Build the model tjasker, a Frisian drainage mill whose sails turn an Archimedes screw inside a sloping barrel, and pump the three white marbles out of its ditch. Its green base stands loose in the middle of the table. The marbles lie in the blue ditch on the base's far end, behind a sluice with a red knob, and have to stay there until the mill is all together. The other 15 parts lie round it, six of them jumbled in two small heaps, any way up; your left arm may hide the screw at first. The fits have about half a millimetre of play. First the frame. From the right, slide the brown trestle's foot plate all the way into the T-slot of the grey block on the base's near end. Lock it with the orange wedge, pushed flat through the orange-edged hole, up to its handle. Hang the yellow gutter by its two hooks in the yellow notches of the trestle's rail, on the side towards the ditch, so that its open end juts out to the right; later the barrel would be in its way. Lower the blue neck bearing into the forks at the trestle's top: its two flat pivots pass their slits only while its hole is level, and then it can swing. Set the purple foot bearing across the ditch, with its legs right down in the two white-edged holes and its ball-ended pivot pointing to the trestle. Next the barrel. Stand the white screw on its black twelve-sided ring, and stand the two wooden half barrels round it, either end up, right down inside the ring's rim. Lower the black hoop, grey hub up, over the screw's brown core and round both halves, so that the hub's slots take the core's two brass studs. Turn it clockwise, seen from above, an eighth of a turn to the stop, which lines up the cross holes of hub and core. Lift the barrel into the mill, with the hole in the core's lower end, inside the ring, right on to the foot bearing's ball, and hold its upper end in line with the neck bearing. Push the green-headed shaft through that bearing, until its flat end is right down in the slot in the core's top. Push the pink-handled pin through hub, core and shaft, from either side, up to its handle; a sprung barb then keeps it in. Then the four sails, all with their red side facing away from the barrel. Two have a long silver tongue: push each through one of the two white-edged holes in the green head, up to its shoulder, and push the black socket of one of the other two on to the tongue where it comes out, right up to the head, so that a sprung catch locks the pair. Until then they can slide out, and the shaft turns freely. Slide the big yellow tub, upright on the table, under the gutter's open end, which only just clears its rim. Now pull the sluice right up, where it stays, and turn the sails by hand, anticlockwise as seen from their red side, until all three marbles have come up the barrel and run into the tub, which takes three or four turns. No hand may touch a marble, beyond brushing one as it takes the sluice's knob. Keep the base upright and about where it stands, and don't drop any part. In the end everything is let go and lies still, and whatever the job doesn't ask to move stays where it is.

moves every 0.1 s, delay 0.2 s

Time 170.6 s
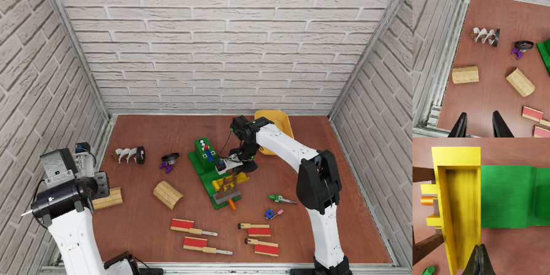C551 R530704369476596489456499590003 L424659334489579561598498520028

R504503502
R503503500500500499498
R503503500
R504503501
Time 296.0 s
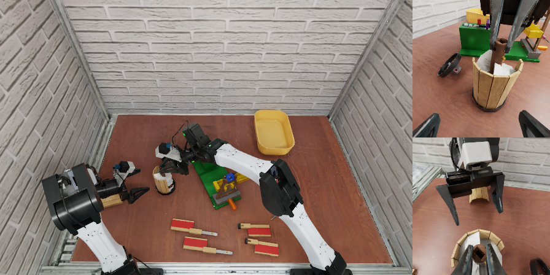C551 R461694368414548484480498598018 L441708364583535544549493413090

R501497501500515500490 L495499467479514514500
R501496502500521499490 L493503473482514517500
R501496503500525499490 L490505477485512520500
R501496506500527499490 L486504482487511522500
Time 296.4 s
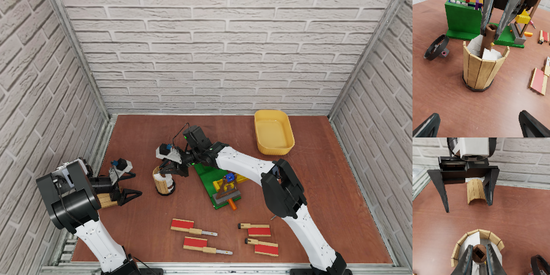C551 R461694367412547490487498599018 L436706358581552528542483411090

R501496509500529500490 L483501485489510524500
R502496511500530500490 L479496488490509525500
R504496513501531500490 L476492490491507526500
R506496515501531500490 L474490491492505526500
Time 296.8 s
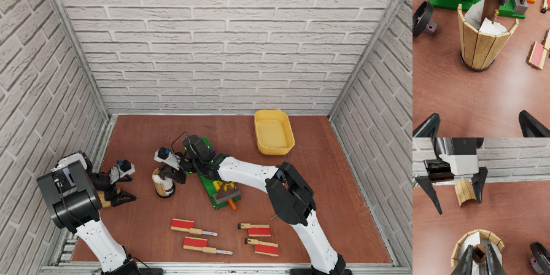C551 R460694364413548510510498599018 L431709356569571514536483408090

R508496517501532500490 L473488491492504526500
R510497518501532500490 L472487492492503527500
R513498519501533499490 L473488493492502527500
R515498521501533499490 L475491492492502527500
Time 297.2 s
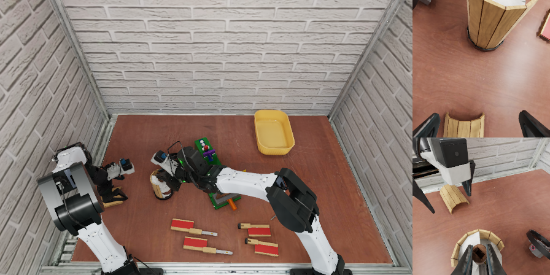C551 R459693363418549531534498594018 L423708356549587507535488407090

R517498522501534498490 L479497492491503527500
R519498523501534498490 L481501494492503528500
R520497524502534498490 L483503497493504528500
R519496525502533498490 L485504497494503527500
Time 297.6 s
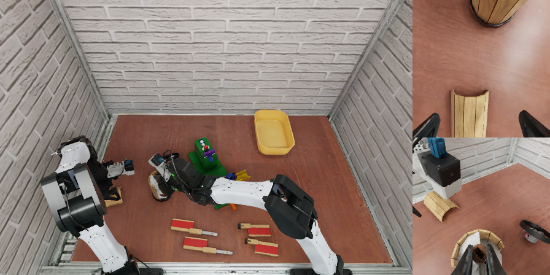C551 R458693361429549551557498582018 L417708356526597499533490406090

R518498524502527498490 L487502495495501522500
R519498524502526498490 L487501495496500521500
R519498523502526498490 L487499496497500521500
R518497522502524498490 L489499496498501520500
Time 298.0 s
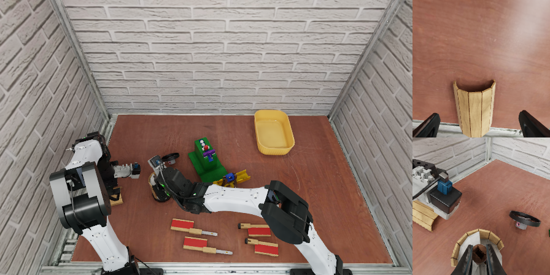C551 R458693361443549566575498566018 L415710357503600493530492405090

R518498521502526497490 L490498497498501520500
R518498520502529497490 L489496499499501520500
R517498519502528497490 L490493499500500518500
R519498517502527497490 L492493498500500515500
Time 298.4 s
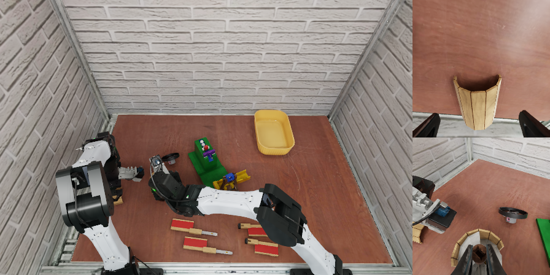C551 R459693363457549576587498550018 L413712358485598490528495404090

R520498517502522497490 L493493495500499510500
R520497516502519497490 L494492494500499507500
R519497516502513497490 L495492494500499504500
R516497515501509497490 L497492494500499503500
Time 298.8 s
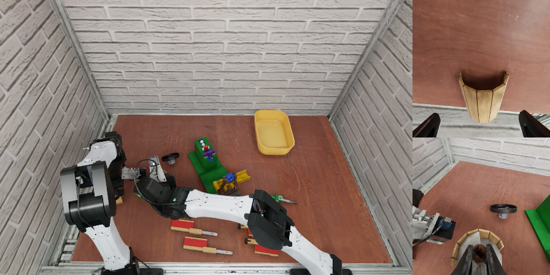C551 R459693363474548584595497531018 L412712359474596491527498404090

R514496515501506497490 L498492494500499503500
R511496514501504497490 L498494494
R510496514501503497490 L499496495
R508497512501503498490 L500499496
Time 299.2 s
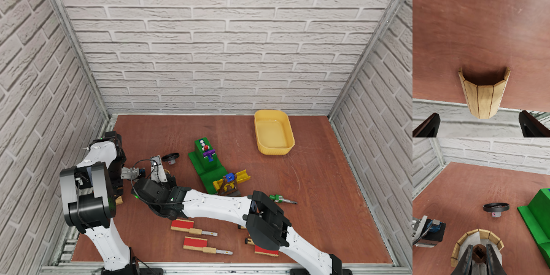C551 R461693363480548585597497524018 L411711359472596492528500404090

R507497511 L501500497
R505497509 L501501498
R502497506
R500497503
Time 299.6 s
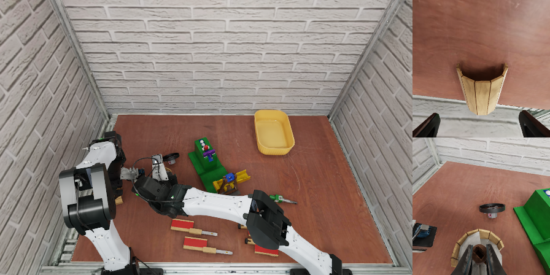C551 R463693365483549586597495522018 L411710358471595491528499404090

R498498501
R498498500
R498498500
R498498500
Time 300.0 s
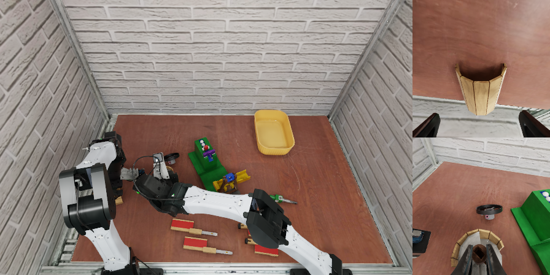C551 R463693366484549586597494521018 L411710358471595491528499404090

R499498500
R499498500
R499499500
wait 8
R500499499
R501500499501500503490
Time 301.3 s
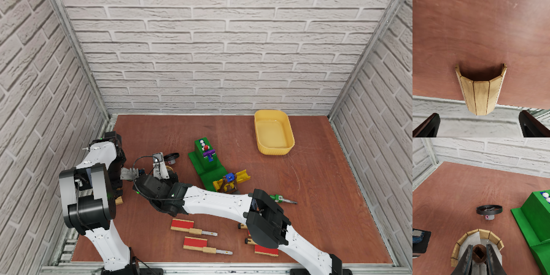C551 R463693366484548586597493522018 L411710358471595491528499404090

R503501501501500503490
R505501501
R500500500500500500490
R500500500
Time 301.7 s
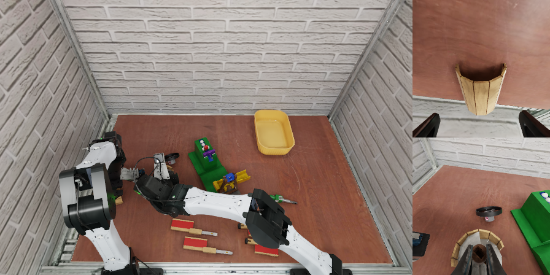C551 R464693367484546587598495520018 L411710358471595491528499404090

hold
hold
R500500500500500500525 L496510498
R500500500500500500525 L492519497500499500500
R500499500500500500521 L492518498
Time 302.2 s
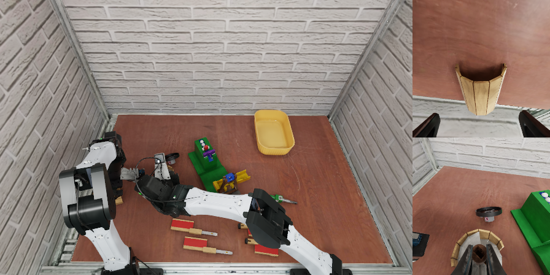C551 R464693367484545588598496520019 L411710358471595491528499404090

R498494499 L490519501
R496488498501500504500 L489520503
R496488498501500504500 L489522501
R496488498501500504500 L491517501
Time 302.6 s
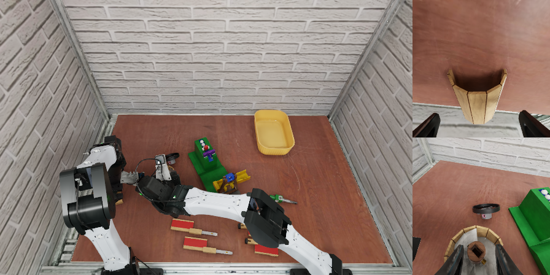C551 R465697367486547587598492520040 L410715356471595490529499404090

R497488499501500504500 L493514502
R497488500501500504500 L495513503
R497488500501500504500 L496513502
R498489500501500504500 L496514500
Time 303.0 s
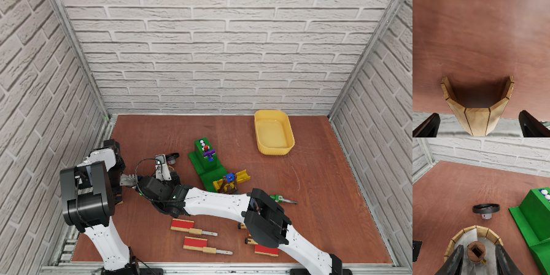C551 R465697367486547587598492520040 L409719356471595491529500404090

R498490500501500503500 L495513501
R498491500501500503500 L495512500
R499491500 L495511500
R499492500 L496510500
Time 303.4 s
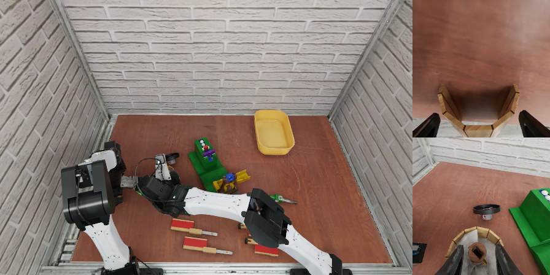C551 R465696368486547587598493520040 L409722356471595491528500404090

R499493500 L496509500
R500494500 L496507500
R500497500 L497506499
L497505499
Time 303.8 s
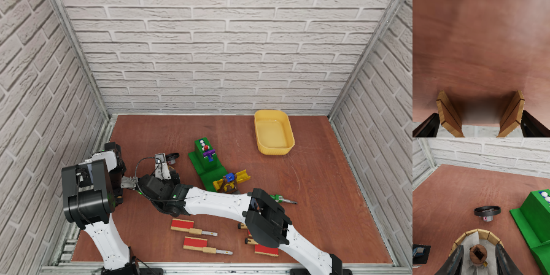C551 R464694368485546588598495520040 L408723357470595492528500404090

L497505498
R500502499 L497505498
R500502500 L497505498
R500502499 L498503499
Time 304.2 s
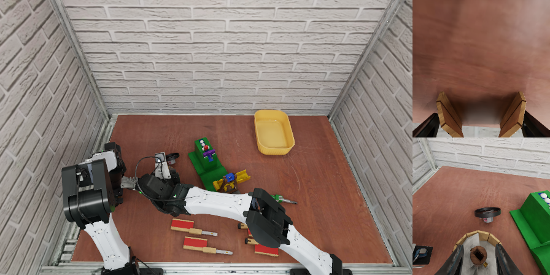C551 R464694368484545588598495520040 L408724357470595491529500404090

R500502499
R500502500
R500502500
R500502500
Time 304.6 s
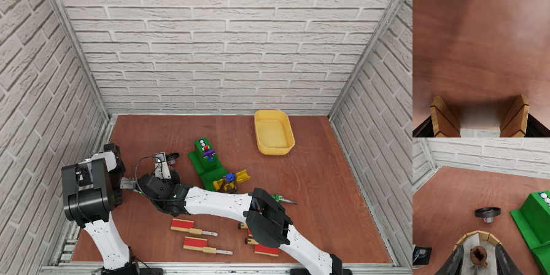C551 R464693368484545588598496520040 L407725356471595490529499404090

hold
R500502500
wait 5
R500502499
R501502500
R501503500
R501502499
R501503499
R501502499
R501502499 L500500500499500499460
R501502500 L500500500499500499460
R501502500 L500500500500500500460
R501502499 L500499501500500500460
R500502499 L500500501500500500460
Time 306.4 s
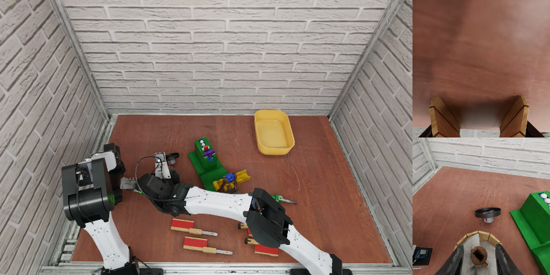C551 R464693368484545588598496520040 L407725356471595490529499404071

R500502500
R500502500
R501502500
R500502499
R500502500
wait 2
R500499493 L500494501
R500496485 L500488501
R502491477500499499500 L500476498502499499490
R505483472 L501465496504498499490
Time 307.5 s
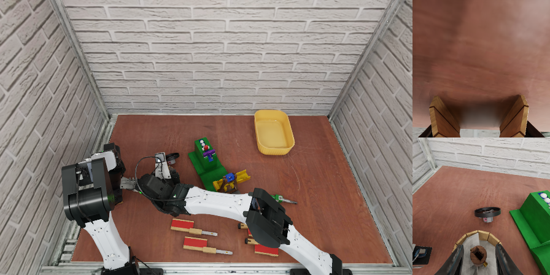C551 R464694367484546588598495520040 L407725356471595490529499404071

R511467472500497498500 L502456488511495498490
R517453476499496497500 L503449483518492498490
R524447483497494494500 L505456479521491498490
R528450488496492492500 L507468476519491497490
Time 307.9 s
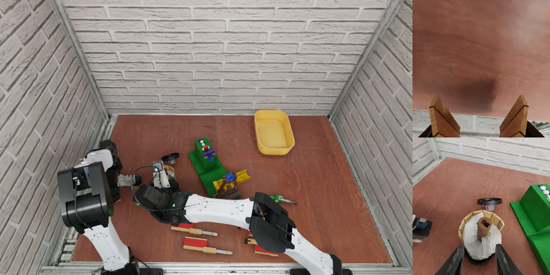C551 R465693358483548586597491524040 L407716355472596494531503405071

R528461490494490489500 L509480480516492496490
R529471488493488486500 L508484484517493496490
R530477486492486485500 L508484486518493497490
R530480485492486485500 L508483488519493498490
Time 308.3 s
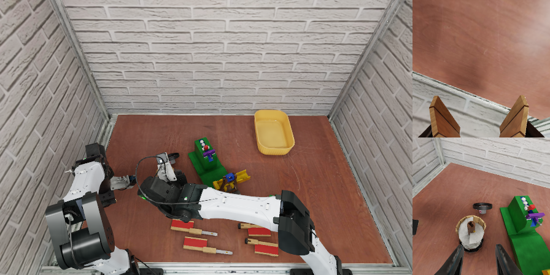C551 R472675354480551583594487531040 L408706347474596508539519410071

R531477487491484484500 L509482488523493498490
R530474489490482484500 L510483486525492498490
R517481500489479483500 L512485487527491498490
R502485509489477484500 L514486493528491498490
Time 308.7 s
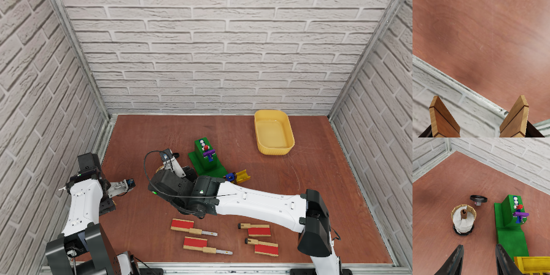C551 R481668349477560576587478544040 L410702340474594522546532417071

R488497519489476486500 L520490505527489496490
R480518523489474484500 L524492513526486495490
R482543519487472481500 L528493522524483492490
R486552514487471482500 L527493524524480491490
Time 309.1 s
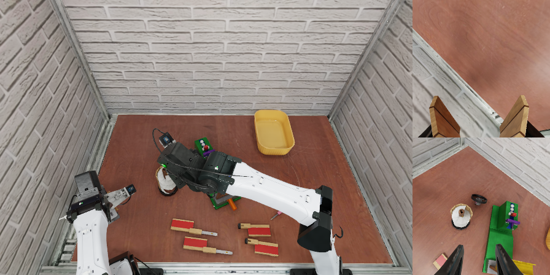C551 R482657354470568567576474560040 L415699334473587541553549431071

R492547507488470486500 L524491523524476489490
R493538506489469491500 L523490521524475489490
R493534506490469495500 L522487519525475487490
R493538506490469495500 L522486518526476486490
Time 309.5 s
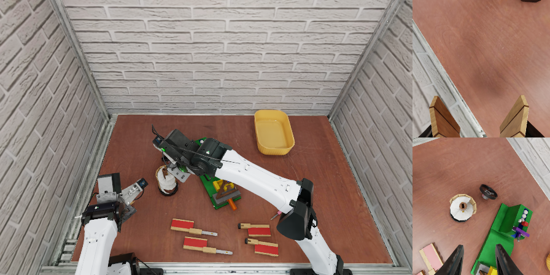C551 R480670360468580551554472579040 L427700339475583551565553446071

R493542506491468497500 L521486516527476484490
R492541506491468499500 L522485515527477483490
R493536505492468503500 L522484513526478482490
R493531506493468506500 L522483513526479480490
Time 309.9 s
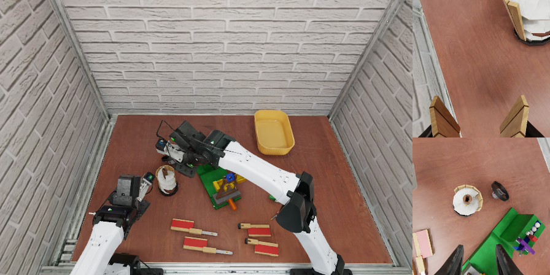C551 R481678363462586534531477592040 L436699342476576560579552466071

R495529505494468508500 L522483511526481479490
R495527505495468510500 L522483509526481478490
R497525504496468512500 L522482507525483476490
R499524504496468514500 L522481506524483475490
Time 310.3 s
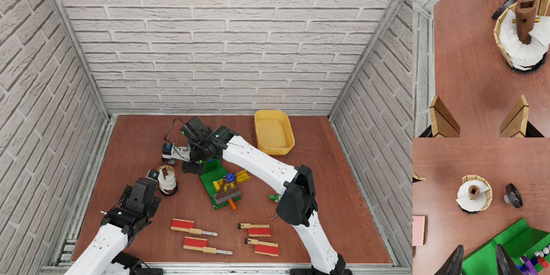C551 R483685366453587517507484598040 L446698344479569569589542485071

R501520504497469516500 L521481504524484474490
R502517504498470518500 L521481503523485473490
R502515503499473518500 L520482501522486472490
R502512501499476518500 L519481501521486472490
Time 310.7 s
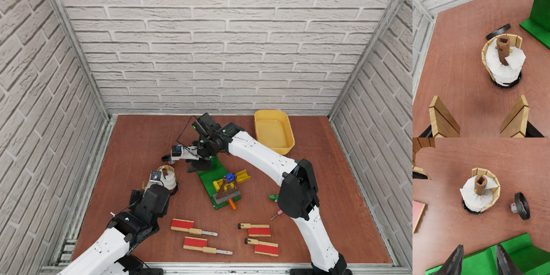C551 R486691370443582502483486598040 L455696344486562577597524499071

R500510499499481516500 L518487503518482474490
R499508497498484513500 L516492505516478477490
R496507496498489510500 L512500510514473486490
R495506496497492507500 L509503514514471493490
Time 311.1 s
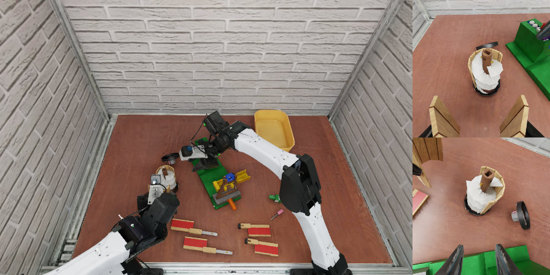C551 R489693372434574491468482593040 L463695342491554584600502509071

R496506497497494506500 L509499518519472497490
R497507498496496505500 L508495517522476498490
R498508498496496504500 L507491515523481498490
R499508499496498503500 L504486511521487496490
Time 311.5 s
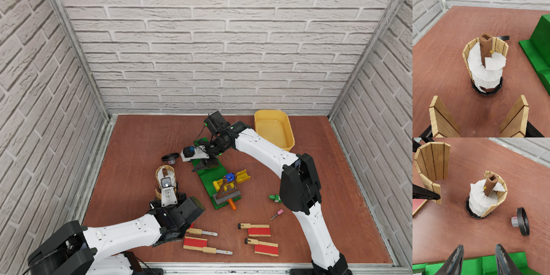C551 R489693371431571488463479591040 L468704345471552580595507531071

R500506499497498502500 L500486511518491496490
L498487511516493497490
L498490512513494499490
L497493511512495501490
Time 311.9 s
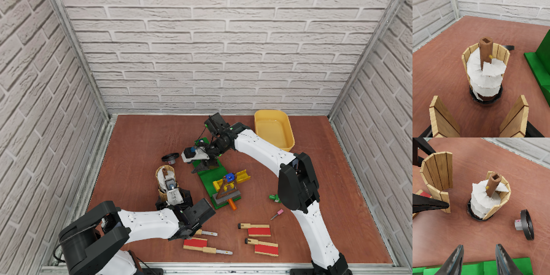C551 R488695371429569484462481590040 L470705348461543582591503542071

L497492511511495500490
L497491509510496500490
L496491508509497501490
L495490508508498501490
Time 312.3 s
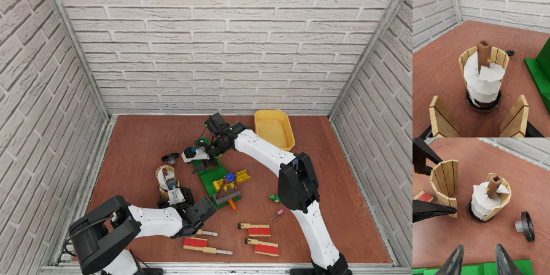C551 R488695371429568483461481590040 L470707351459539582589500545071

L494490506507498502490
L494492503506498502490
L494492501506498502490
L494493499505498502490
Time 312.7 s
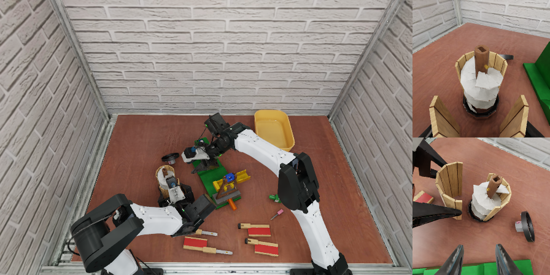C551 R488695371429568483461481590040 L470706353458537583589498545071

L493493499505498502490
L493494498505498503490
L494494499504498502490
L497494500504499501490
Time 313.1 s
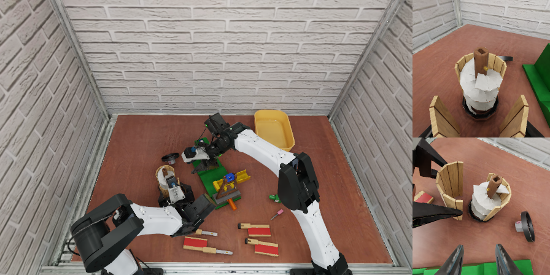C551 R488695371429568483461481590040 L470706353458535584589498545071

L499495500
L500497500
L501498500
L501498500
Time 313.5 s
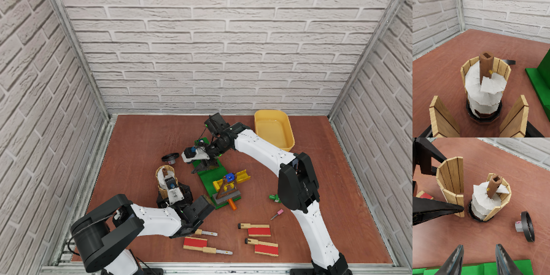C551 R488695371429568483461481590040 L469705353456532584588499547071

hold
hold
hold
hold
